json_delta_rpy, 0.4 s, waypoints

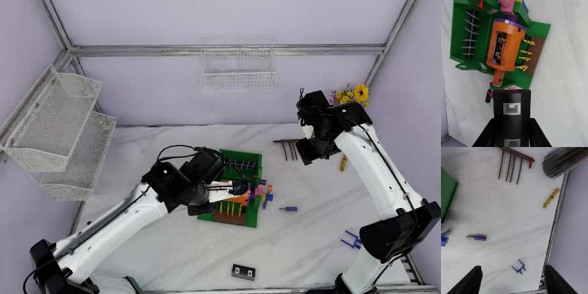R 354 -245 276, 35 -24 -90, 20 -92 33, 64. L 239 84 233, 40 -23 -89, -92 -10 -38, 35. Camera -116 60 878, 64 -2 -77, -2 -100 0

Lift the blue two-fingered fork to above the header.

{"right": {"position": {"x": -42.2, "y": -110.6, "z": -75.7}, "rotation": {"roll": 3.6, "pitch": 13.6, "yaw": 15.9}, "grip": 0.69}, "left": {"position": {"x": 46.3, "y": -65.8, "z": -55.6}, "rotation": {"roll": 2.0, "pitch": -10.4, "yaw": -15.2}, "grip": 0.00}}
